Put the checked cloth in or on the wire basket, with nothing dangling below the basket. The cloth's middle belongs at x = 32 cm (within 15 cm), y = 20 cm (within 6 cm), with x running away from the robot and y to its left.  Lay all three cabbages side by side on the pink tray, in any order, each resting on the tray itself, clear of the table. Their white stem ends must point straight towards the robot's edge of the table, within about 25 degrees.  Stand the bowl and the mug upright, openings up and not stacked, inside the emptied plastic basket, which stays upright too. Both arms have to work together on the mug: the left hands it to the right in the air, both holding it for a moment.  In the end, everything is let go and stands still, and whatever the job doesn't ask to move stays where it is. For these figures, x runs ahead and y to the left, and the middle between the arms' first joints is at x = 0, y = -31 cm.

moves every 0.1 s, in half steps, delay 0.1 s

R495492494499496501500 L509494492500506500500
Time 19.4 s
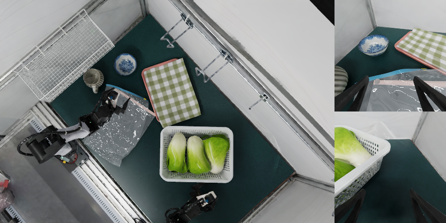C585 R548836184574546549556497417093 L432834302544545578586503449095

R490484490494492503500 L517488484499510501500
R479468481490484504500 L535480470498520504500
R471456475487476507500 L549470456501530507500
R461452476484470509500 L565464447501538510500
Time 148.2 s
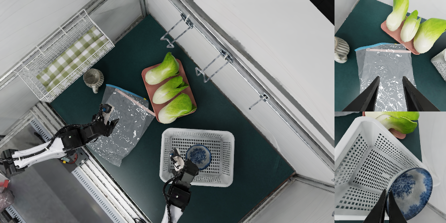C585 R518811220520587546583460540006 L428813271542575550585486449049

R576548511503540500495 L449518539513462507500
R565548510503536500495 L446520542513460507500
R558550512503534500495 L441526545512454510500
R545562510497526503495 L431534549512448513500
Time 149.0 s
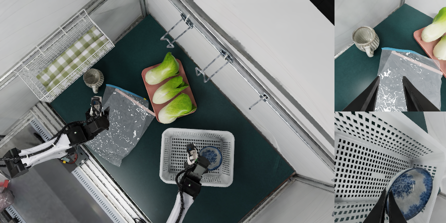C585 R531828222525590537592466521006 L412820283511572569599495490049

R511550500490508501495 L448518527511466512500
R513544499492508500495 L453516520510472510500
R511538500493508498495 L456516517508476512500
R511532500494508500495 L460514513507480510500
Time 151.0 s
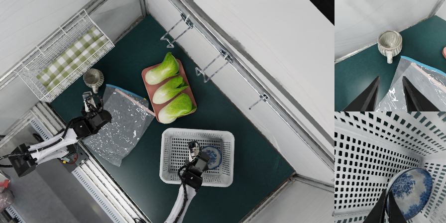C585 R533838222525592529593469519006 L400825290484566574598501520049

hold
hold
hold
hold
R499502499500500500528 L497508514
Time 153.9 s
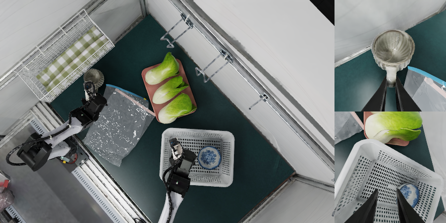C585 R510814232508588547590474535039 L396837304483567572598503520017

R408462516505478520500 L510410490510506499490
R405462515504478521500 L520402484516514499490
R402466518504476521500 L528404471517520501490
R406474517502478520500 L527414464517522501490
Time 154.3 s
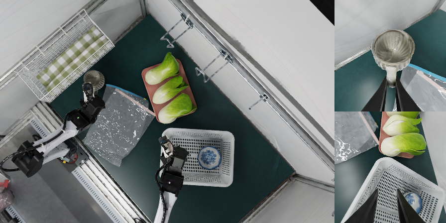C585 R498808236497586551588478542039 L398830300489568572599502513017

R403482517501476521500 L532424456514526500490
R405488515498476521500 L534432449513528502490
R408490516498476521500 L536440445511528503490
R408486516498476521500 L536446442510528502490
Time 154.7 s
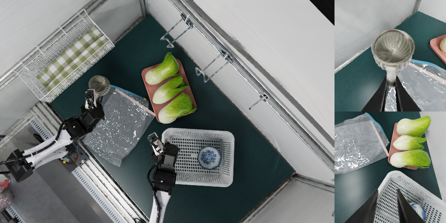C585 R486802240486583553584481551039 L405823291503567575600502494017

R408486513498476521500 L536450439507526502490
R410486513498478518500 L534452440508524500490
R413488510498478518500 L536450439509524497490
R416490510498480518500 L536446442510522493490
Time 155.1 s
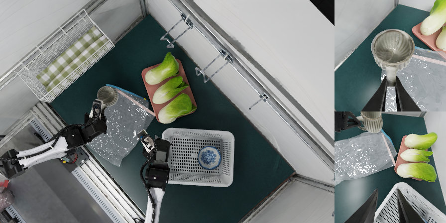C585 R474799244476581554579485559039 L412822279516569570596505473017

R423492509497480517500 L534444446512518492490
R435496504495484515500 L536444447513518490490
R443496501497486514500 L534446446514518489490
R451500497495488513500 L531446451513516488490
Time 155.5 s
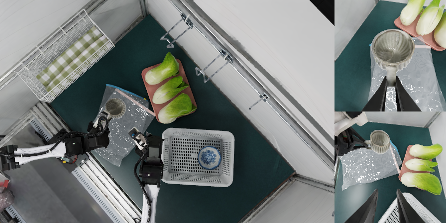C585 R465796247468579553575487564039 L420821266529571564588506453017

R463502496494490511500 L531446451515516486490
R470504495494492508500 L534444452513516485490
R476508492494494508500 L537444449513518485490
R480510491494494508500 L537446454512514483490
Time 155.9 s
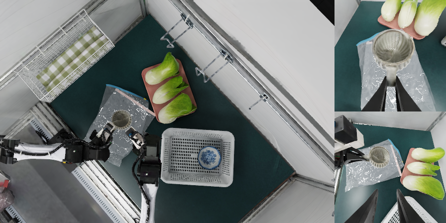C585 R462795248465578552574489566039 L425821254540572556578505438017

R479508492496494507500 L532448464512510483490
R479510492494494505500 L528450474512504483490
R482510492494494505500 L523448484512502483490
R487510493496496504500 L522448491510498482490
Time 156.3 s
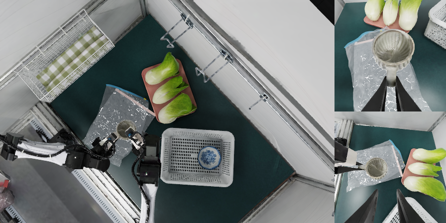C585 R461795248463578551573490567039 L430821244547573550569504428017

R494506497 L520448501512496481490
L518448502510494482490
L520448503510494482490
R501504499 L521446502511494479490
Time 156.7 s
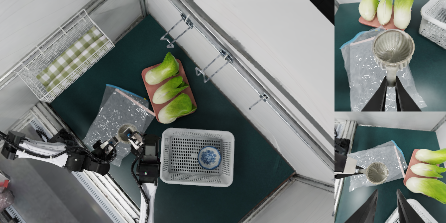C585 R460796247461578550573492568039 L431821241549573547566504425017

R501504499 L521446502511494479490
R501504499 L523448501511494479490
L521448505509494480490
L520446509511492479490
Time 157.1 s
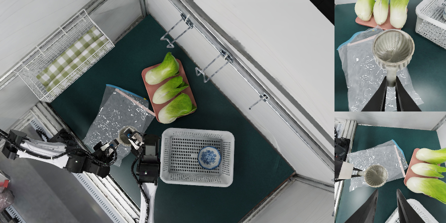C585 R460797247461578549573493568039 L432821238551573546563504423017

L518444513509490478490
R501496501 L518444513509490478490
R501496501 L517446515511490479490
R501496501 L517446515509490480490
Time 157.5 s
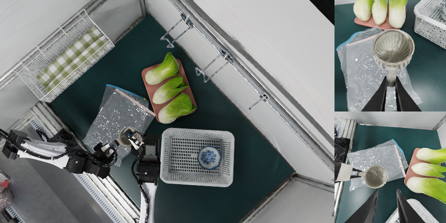C585 R459797247461578549573493568039 L432821238552573545563504422017

R501496501 L514452517509490480490
R501496501 L507464516509490486490
R501496501 L501480516509492492490
R501496501 L498490510506496497490
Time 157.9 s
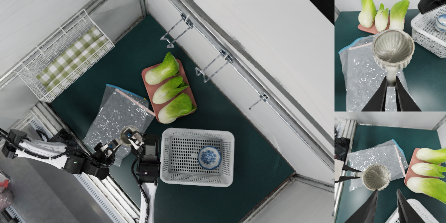C585 R459797247461578549573493568039 L435815239556567549565501424017

R501496501 L497496506
R501496501
R501496501
hold
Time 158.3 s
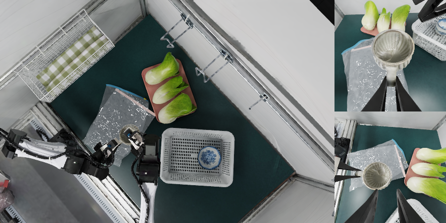C585 R459797247461578549573493568039 L435814239556566551567501425017

R501496501
R498508513
R494518525
R486536538
R480550546
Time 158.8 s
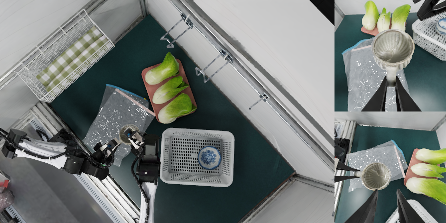C585 R459797248461577550573493568039 L434814240555566551567502425017

R480548540
R483538535
R488526531
R489522529
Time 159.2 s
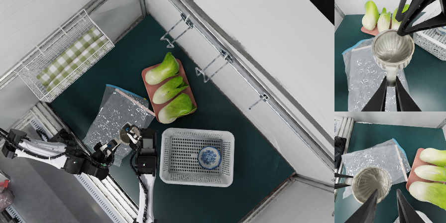C585 R456805253460578548572494569039 L434814240555566551567502425017

R489526527
R492524521
R495524518
R495520518
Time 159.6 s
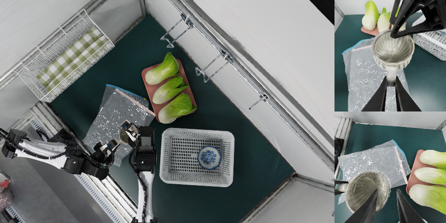C585 R454807255460578549572493569039 L434814240555566551567502425017

R494522517
R492524518
R492522518
R495520515
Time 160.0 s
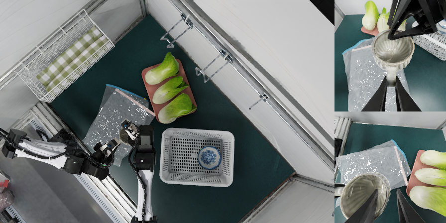C585 R454809257461577550572493569039 L434814240555566551566502425017

R498516513
R498510510
R500506508
R500506508500500497477
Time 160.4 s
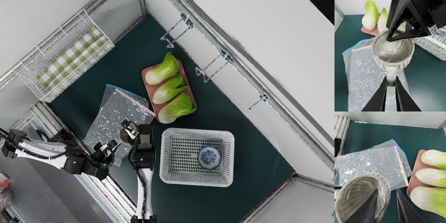C585 R453810257461578549573493569039 L434814240555566551566502425017

R498508507500500497478
R500508506500500497488
R500508503
R501506501
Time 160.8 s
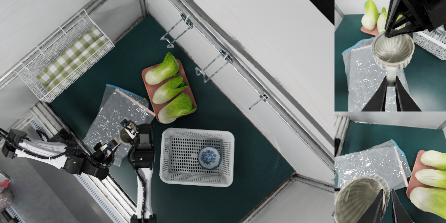C585 R453810258461578550572492568018 L434814239555566551566502425017

R503506503
R503504503499500499483
R503504503499500499483
R507502504501502499490
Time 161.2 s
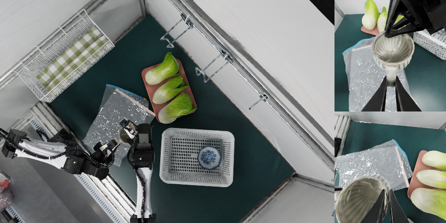C585 R452811258460578549572493570011 L434814240555566551566503425017

R508502503500504500490 L504498499
R508502503500504500490 L504498499
R506500503 L504498499
L504498499
L504498499
L504498499
L504498499
L504498499
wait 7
L500500500500500500533
L499502501500500500533
L497504500500502503526
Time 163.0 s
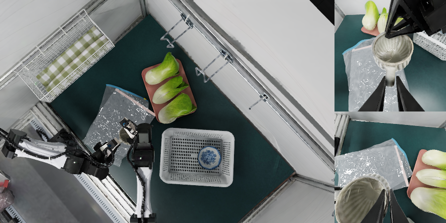C585 R453812258463579549573492567011 L435813239557565551567500425035

R489490494503492503491 L477524505504502516500
R485478490504488504491 L459526503505502523500
R485476490504488504491 L449522498506502524500
R485476490504488504491 L435508487508502526500
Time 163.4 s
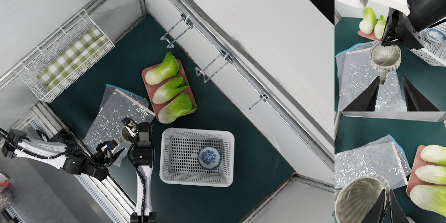C585 R454814259466580549575492565010 L439809238562561549566493425048

R486478491504490504491 L421500481508500529500
R509472489506494503491 L413498483509500530500
R530466488 L405498493509498530500
R560460485504504502491 L411512507512496530500
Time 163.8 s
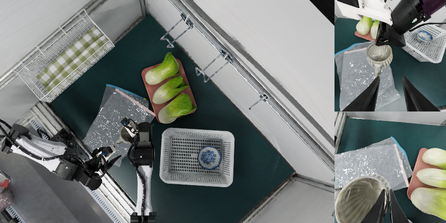C585 R453814259462579548572493569010 L435802230566561544562489422048

R580450483506506503491 L420518517513494529500
R586446480506508503491 L430526525513494529500
R583444477506506503491 L440532529516492529500
R576448475505504506491 L450534531519492529500
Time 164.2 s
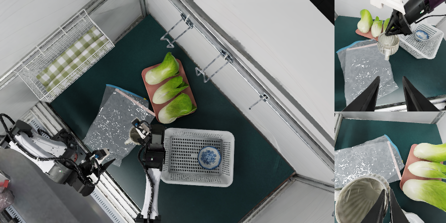C585 R467810258463578551576493565010 L430798227566562542562487423048

R571448477505502506491 L455538531520490530500
R551450482507500504491 L459540530520492530500
R554446482510500502491 L458538528519496529500
R559448478511500503491 L458534528519498526500
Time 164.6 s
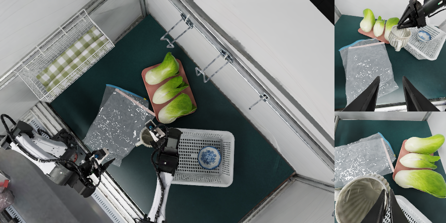C585 R480807255464576553578494562010 L430799227564562545565487425048

R566446474513502502491 L458532528519498526500
R553448478511502500491 L457534527518500527500
R559452475514504498491 L460532527518500527500
R560460471513502496491 L462530524518500525500
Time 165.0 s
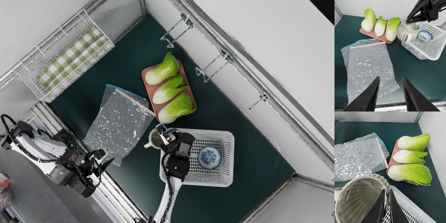C585 R492803253465574558580491559010 L429799228563563546566489426048

R568468467514504495491 L467526520515500522500
R553472475513502496491 L474520516511500517500
R560480474514506492491 L483512514508500512500
R562482475516506488491 L490508507505500509500
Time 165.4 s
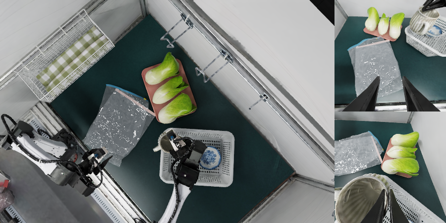C585 R503800248469572562582487556010 L426802230558565550567498425048

R570486470519508485491 L496504504
R554480479517506486491
R564484481519510485491
R569488479520512484491
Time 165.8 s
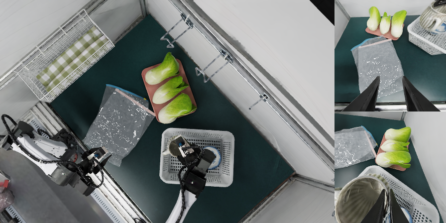C585 R513801243476571566584481551010 L425803231556566551567502425048

R557492482516512485491
R541504489510508490491
R530512499507506493491
R518532502500504497491
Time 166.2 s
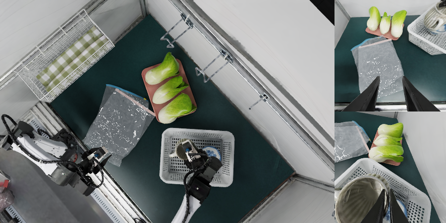C585 R521804239482568571586476545010 L425803231556566551567502425048

R508550503493502501491
R507562504490502504491
R505580506487502507491
R506600503481502509491
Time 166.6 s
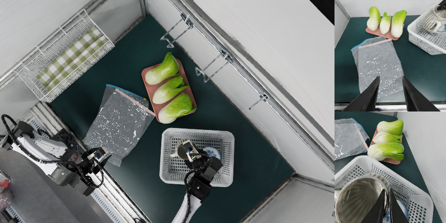C585 R522808239482569570586476545010 L425803231556566551567502425048

R504606502480502511491
R504582502483502508491
R503568500487502507491
R503560500489502505491
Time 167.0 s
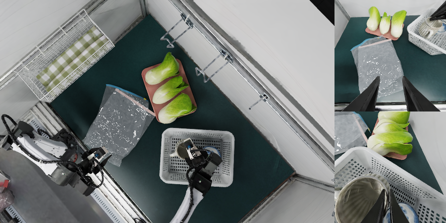C585 R522819239478573565587484547010 L425803231556565551566502425048

R503560500487502507491
R501564499486502505491
R500562497486502505491
R500552497489502505491
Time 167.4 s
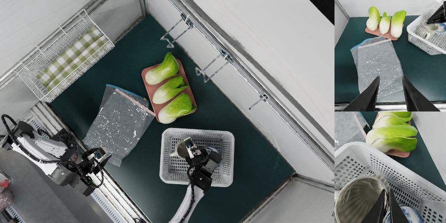C585 R522824239477575563587487547010 L425803230556566551566501425048

R503548497489502505491
R503550497489502505491
R500552497489502505491
R500544497489502505491
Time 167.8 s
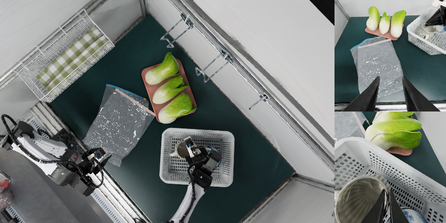C585 R522828239476576561587489548010 L425803230556566551566501425048

R500536497491502503491
R501532499491502503491
R501530499491502503491
R500530497491502503491
R500528497491502503491
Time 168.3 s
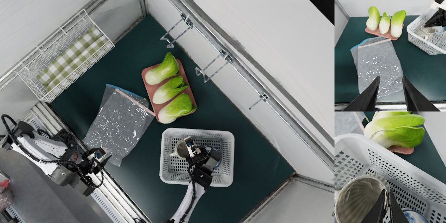C585 R522829239475576560587490548010 L425803230556566551566501425048

R503526497491502503491
R503524497493502501491
R503514497
R501510499
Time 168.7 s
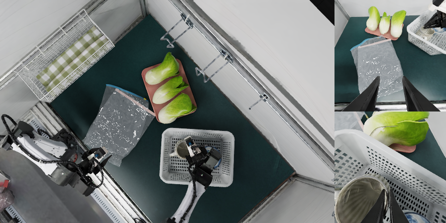C585 R522831239475577559587492548010 L425803230556566551566501425048

R503510497
R503510497
R503510497
R503508497
R503508497
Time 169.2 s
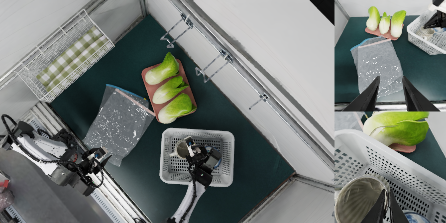C585 R522831239475577559588492548010 L425803230556566551566501425048

R503508497
R503508497
R503508497
R503508497
R501504499500500500515
R501498501500500500515
R499498501500500500513
